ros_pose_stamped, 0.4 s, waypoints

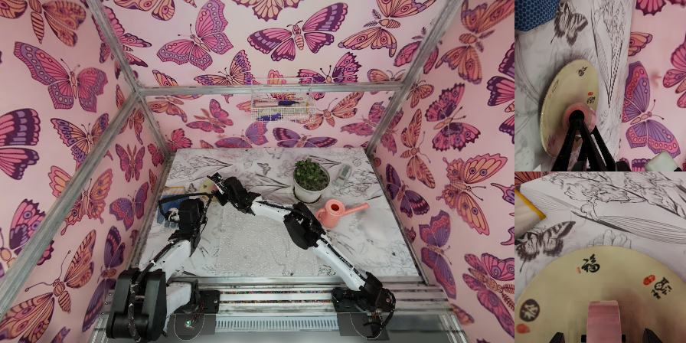R 458 259 43, 57 69 -44, 77 -64 0, 45. L 345 316 119, 88 14 -46, 45 8 89, 17. Camera -117 60 895, 63 0 -78, -1 -100 -1
right_pose: {position: {x: 0.4577, y: 0.2592, z: 0.0426}, orientation: {x: -0.769, y: -0.362, z: -0.476, w: 0.225}}
right_gripper: {position: 0.0452}
left_pose: {position: {x: 0.3454, y: 0.3159, z: 0.1185}, orientation: {x: 0.552, y: 0.652, z: 0.396, w: 0.337}}
left_gripper: {position: 0.0172}

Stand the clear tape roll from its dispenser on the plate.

right_pose: {position: {x: 0.4438, y: 0.2423, z: 0.1047}, orientation: {x: -0.770, y: -0.364, z: -0.475, w: 0.222}}
right_gripper: {position: 0.0454}
left_gripper: {position: 0.0176}
